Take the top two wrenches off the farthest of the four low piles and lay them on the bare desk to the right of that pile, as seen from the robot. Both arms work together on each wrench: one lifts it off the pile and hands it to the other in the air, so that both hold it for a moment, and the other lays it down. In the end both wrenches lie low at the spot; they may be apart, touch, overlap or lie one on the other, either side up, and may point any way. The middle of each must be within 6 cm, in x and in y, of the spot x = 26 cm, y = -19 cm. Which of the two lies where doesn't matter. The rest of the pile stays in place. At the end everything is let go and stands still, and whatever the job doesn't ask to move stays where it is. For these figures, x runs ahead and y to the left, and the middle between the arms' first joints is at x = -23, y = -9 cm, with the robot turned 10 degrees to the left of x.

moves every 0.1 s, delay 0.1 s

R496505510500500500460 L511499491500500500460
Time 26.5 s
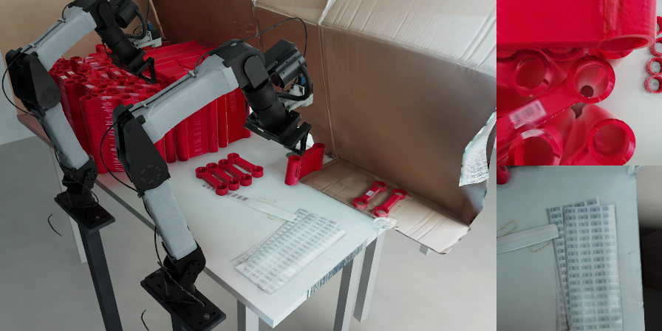C532 R521623463535587534568502427093 L425622563535587535569502428092

R493510520500500500460 L522498482500500500460
R491513527500501500460 L531499476500499500460
R490513527500502500473 L532500477500496499468
R492511523500504499486 L528500482500494499479
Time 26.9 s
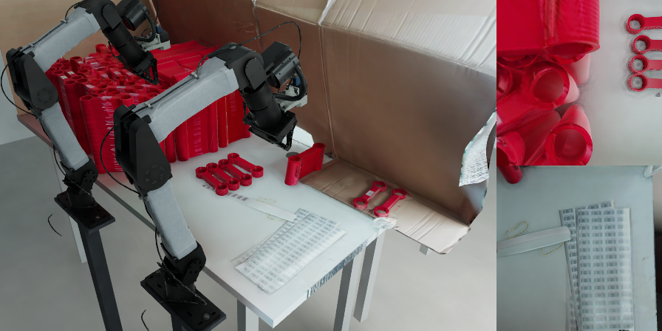C532 R518627472533587536571502430029 L434623554536587533565502424027

R493513523499504501500 L530503487500493499494
R494514525498504503500 L533505488500493499500
R494517529497503504500 L536506487501493499500
R497513520497503503500 L524502493501494499500
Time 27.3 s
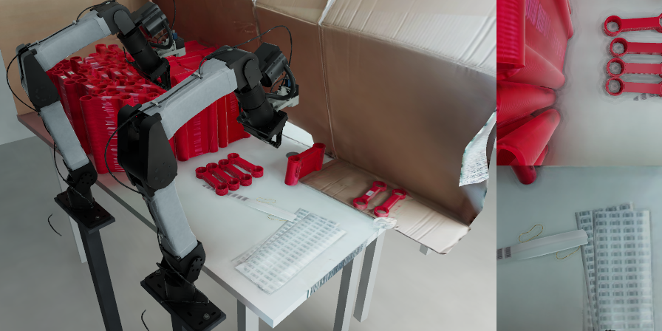C532 R514632481530589534571503429027 L446626548534588532565502424022

R497511521498503502500 L524504496500494500500
R497511524498503502500 L528507497499494500500
R495513531497502503500 L536513494497496502500
R499508523499502502500 L526510497498496501500
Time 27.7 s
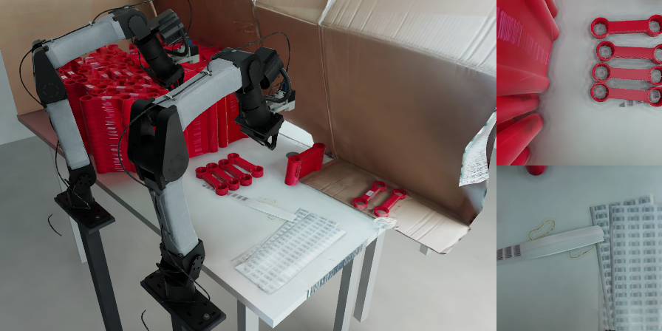C532 R512639488525593529571503429027 L455631545530590530567502426022

R500504524500502501500 L525511500498496501500
R500502528501502501500 L527513501498497500500
R498507535500501502500 L534519501497497501500
R499505526 L525516500498498502500
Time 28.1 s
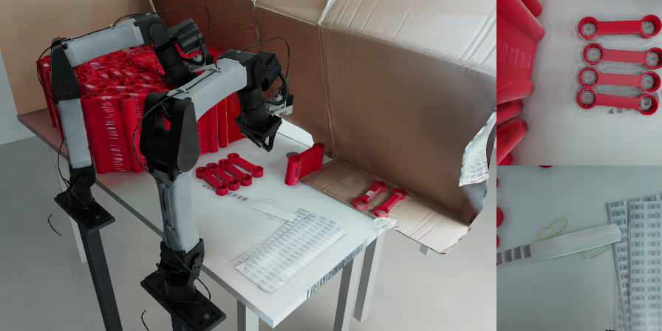C532 R510643495520595525570504429027 L463637545526593527568502427022

R500504526500502501500 L524517501497498501500
R501503529501501501500 L526517504497498500500
R500508534500501502500 L531524505496499501500
R499507525 L523519502496499501500
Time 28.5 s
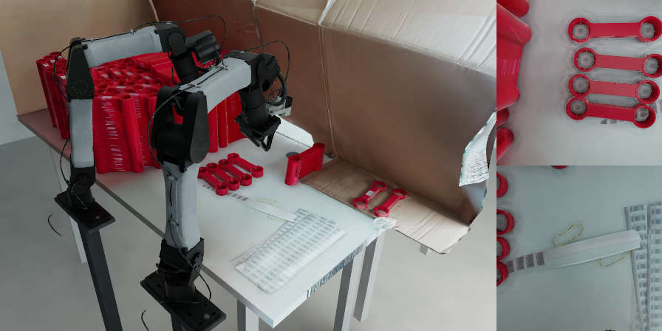C532 R510648503517596522570504428027 L470645547522594525569503428022

R499506524500501502500 L522521502496499501500
R500505526501500502500 L524520504496499500500
R500508529500500502500 L527526506495500501500
R499512528499499503500 L525530507494500503500
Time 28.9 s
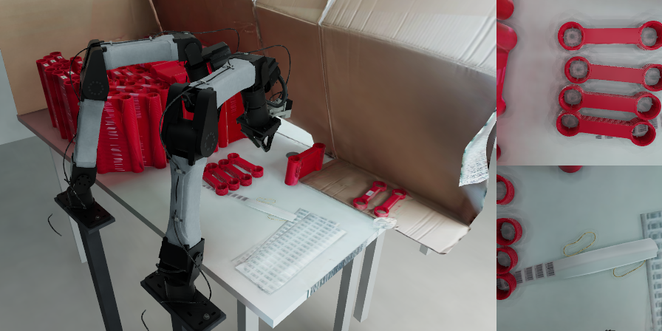C532 R510652510515597520569504428027 L477654549517596522569504428022

R499510526500500503500 L522527506494500502500
R500506523500500503500 L520521506496500500500
R499501517 L514512506497499499500
R499501515502499502500 L512509506
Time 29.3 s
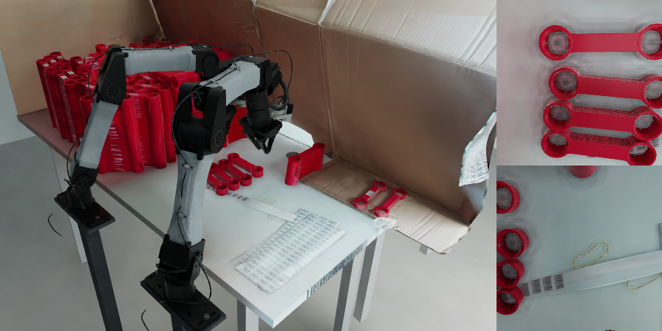C532 R511657516512598517569504428027 L482663550513598517569504428022

R498501514 L511508506497499499500
R499501514501499502500 L511509506
R499501514 L509509505
R499501513 L508508504498500500500
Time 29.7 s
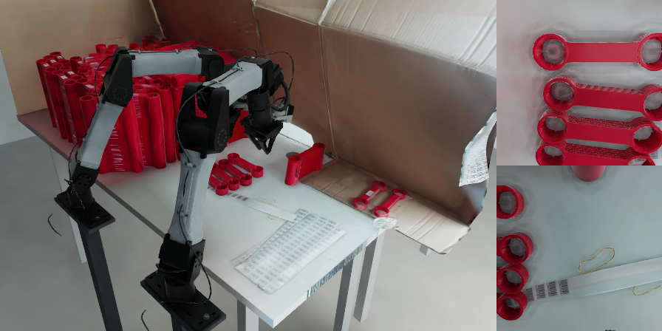C532 R511659518510598516569505428027 L484666551512598516570503428022

R498500512 L509507504
R498500512501499501500 L508507504498500499500
R499500512 L507508504
R499500510 L507505504
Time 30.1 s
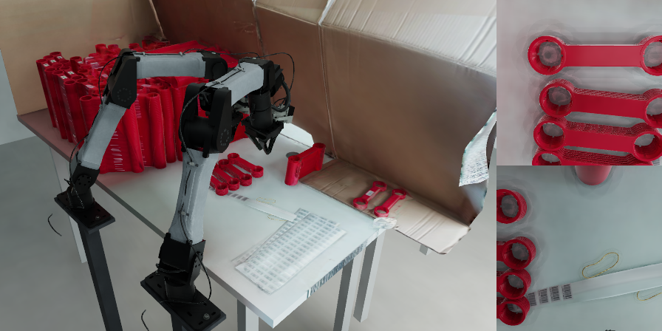C532 R512660520509598516569505428027 L485669552511598515570503428022

R498498508 L507502503
R498496507 L506500503
R498496507 L505500503
R498497507 L504500502
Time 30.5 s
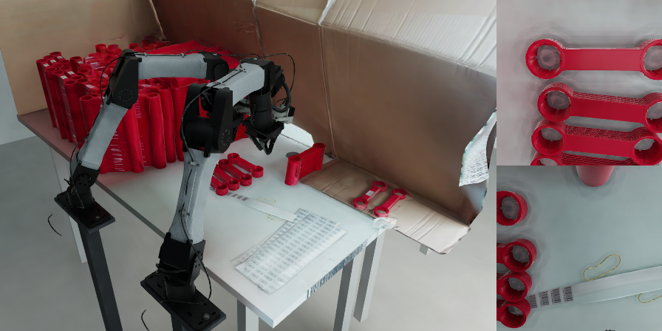C532 R512660520509598516569505428027 L486669552511598515570503428022

R498497507 L504501502
R497497507 L504501502
R497497507 L504501502
R497497507 L504500502
R498497506 L504501502
R498497506 L504501502
R498497506 L503500502
R498497506 L503500502
R498497506 L503500502
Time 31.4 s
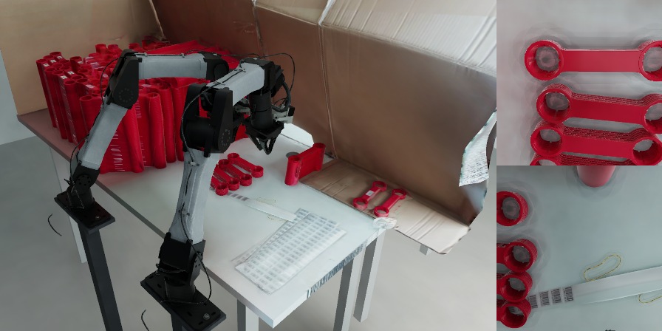C532 R512660521509598516569505428027 L486670552511598514570502428022

R498498505 L503500502
R498499504 L503500502
R499500502 L503500501
L502500500
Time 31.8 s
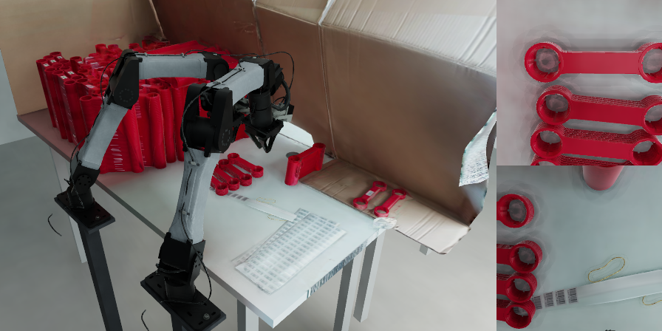C532 R511660522509598517570506429027 L486670553512598514570502428022

hold
hold
L500504510499500501500
L499507521
L496516530
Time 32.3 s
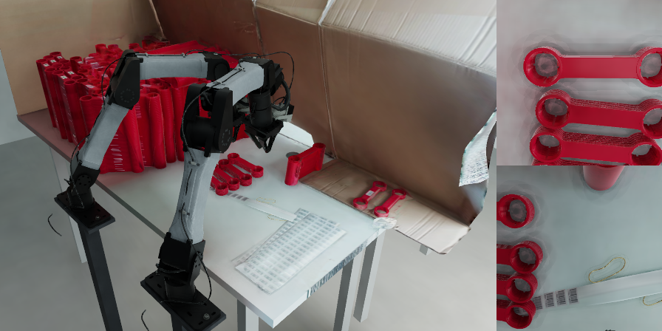C532 R511660522509598517570506429027 L487670555513598514570501429022

L493522532498501503500
L495526527498502502500
L497526520498503502500
L498519511498503501500
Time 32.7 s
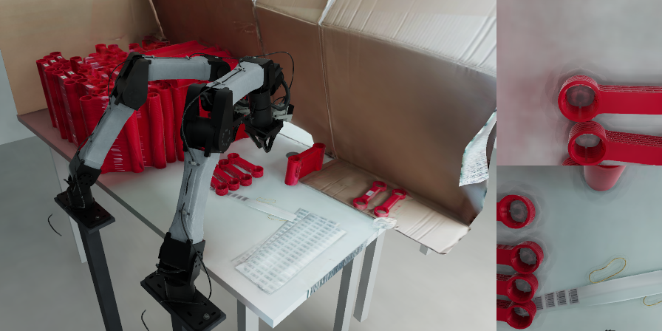C532 R511660522509598517570506429027 L486678567512598513571501429022

L497519505498503502500
L497520503498502502500
L496522502498501504500
L494520500497501504500
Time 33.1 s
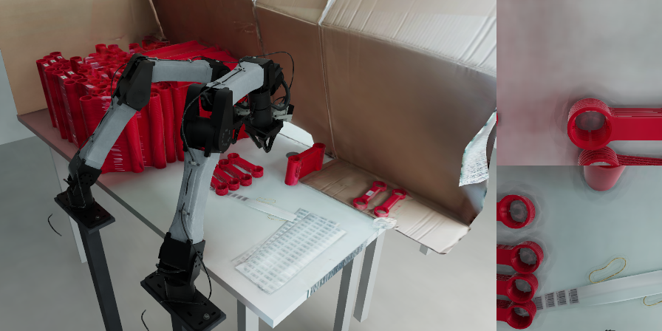C532 R511660522509598517570506429027 L486682569512598512569500428022

L495518499498501504500
L496514500498500503500
L495515499498500503500
L496516500498500503500
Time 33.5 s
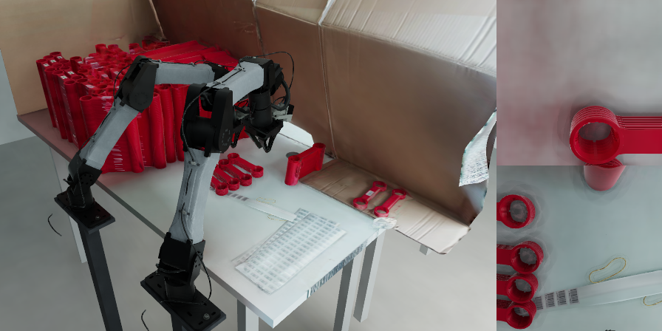C532 R511660522509598517570506429027 L486685570510599511569501428022

L496514499498500502500
L496515498497500503500
L496513497498500503500
L495511497498500503500
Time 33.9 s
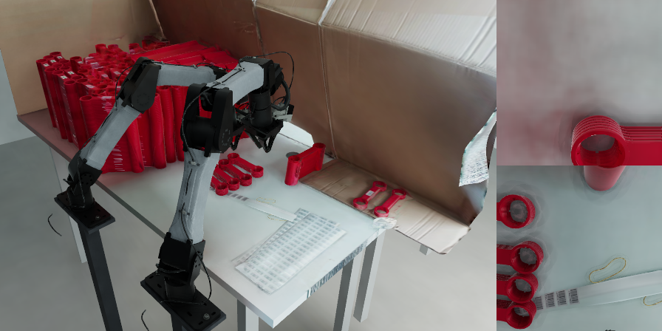C532 R511660522509598517570506429027 L486688571510599510569501428022

L496506497
L496505497
L496505497
L496505497
L496505497
L496505497
L496505497
L496505497
L496505497
L497504498
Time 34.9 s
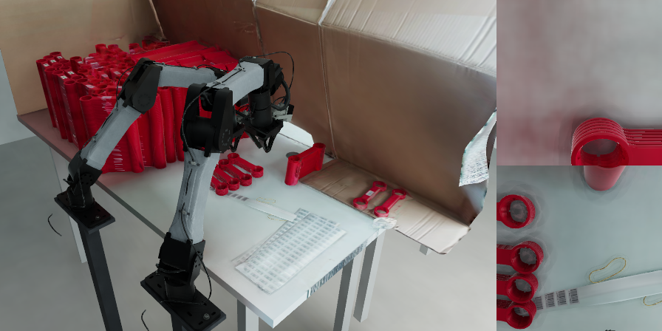C532 R511660522509598517570506429027 L486689570509599510569501428022

L498502499
L499501499
L499501499
L499501499
L499501499
L499502499
L499501499
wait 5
L499503499
L499506500
L498507500
L499507501
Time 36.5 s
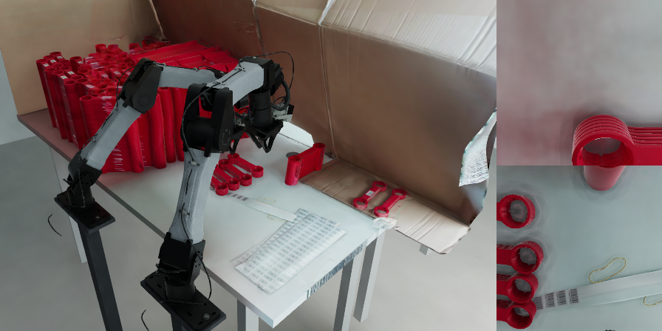C532 R511660522509598517570506429027 L485691570507599509569501428022

L500506502
L500505502
L501502502
L501502502
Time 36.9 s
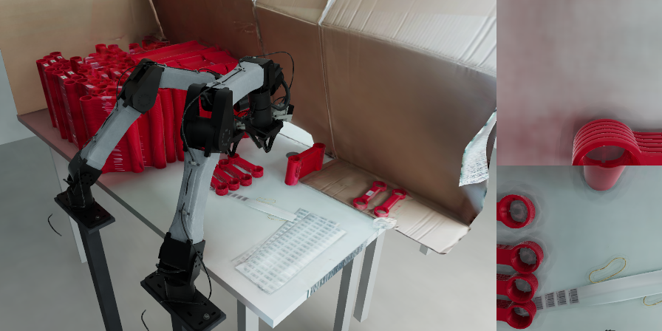C532 R511660522509598517570506429027 L484693569507599509569501428022

L502500502
L502500503
L502499503
L502499503
L502499503
L502499503
L502499503
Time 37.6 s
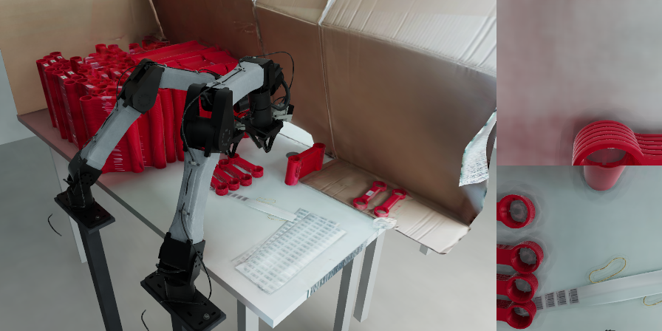C532 R511660522509598517570506429027 L485693570507599509569501428022

L501499502
hold
hold
hold
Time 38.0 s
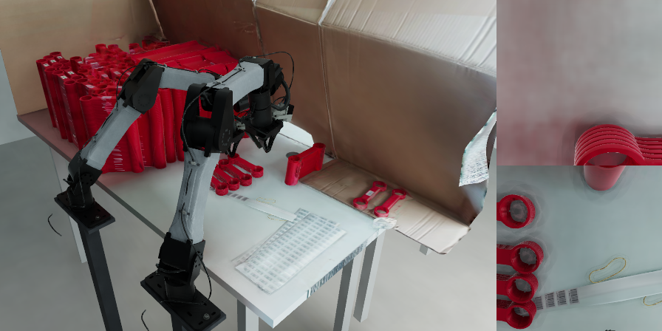C532 R511660522509598517570506429027 L485693570508599509569501428022

L501499500500500500484
L501499500500500500484
L501499500500500500495
hold
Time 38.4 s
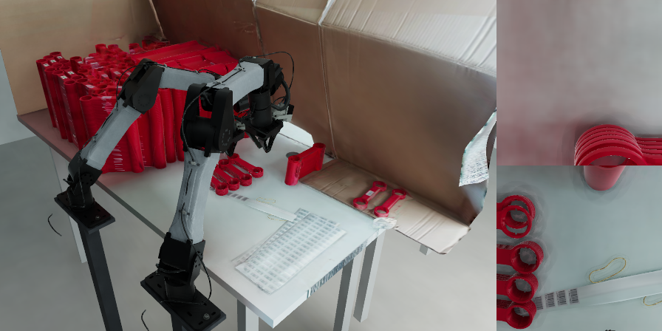C532 R511660522509598517570506429027 L485693570508599509569501428006

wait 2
L502487501501500497506
L504476502503500495500
L505461503505500492500
L507447504507500489500
L506436500508500490500
L505432496508500492500
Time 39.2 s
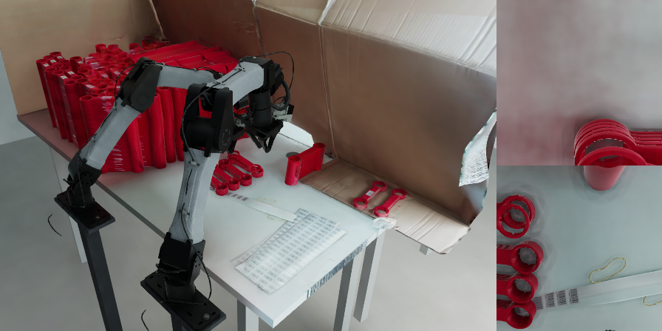C532 R511660522509598517570506429027 L486687570512599511569500428006

L504439485506499495500
L506446475504499496500
L506457470504499497500
L506464474504498496500
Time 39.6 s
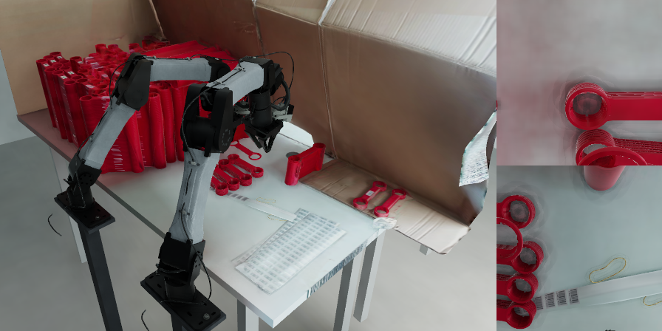C532 R511660522509598517570506429027 L486677564511599511568500427006

L503469480504497496500
L500472489504497496500
L499475490503497497500
L498478490503498498500
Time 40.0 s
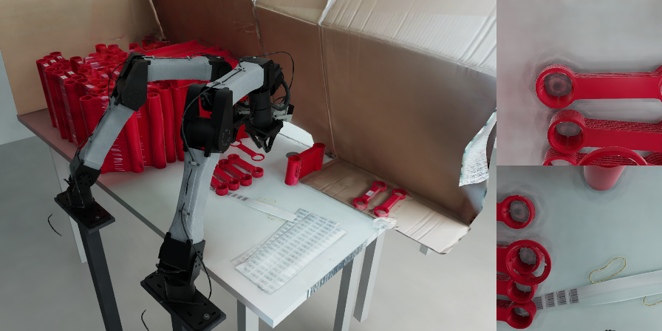C532 R511660522509598517570506429027 L487674559511599511569500427006

L499479488503498498500
L500479488504498497500
L499479491504498497500
L498480492503498497500
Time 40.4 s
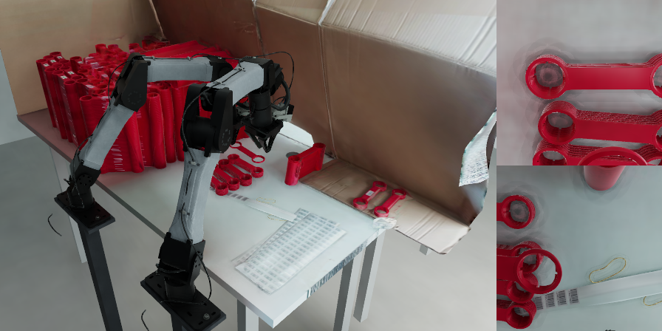C532 R511660522509598517570506429027 L488674556510599510569500427006

L497481491503498497500
L496482491503499498500
L497482492503499498500
L497481495504499497500
